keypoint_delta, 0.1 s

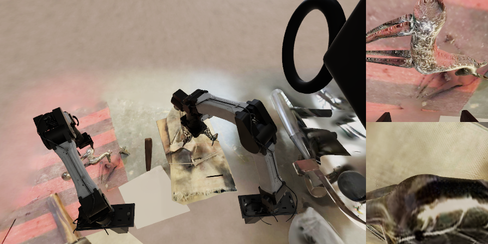R 42 844 516, 2 99 10, 63 7 -78, 49. L -521 1050 527, 7 99 -11, 81 0 59, 67. Camera 1196, 0 83 56, 100 0 0

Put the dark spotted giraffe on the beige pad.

R499510499528503473480498533 L500500500504500503496500497
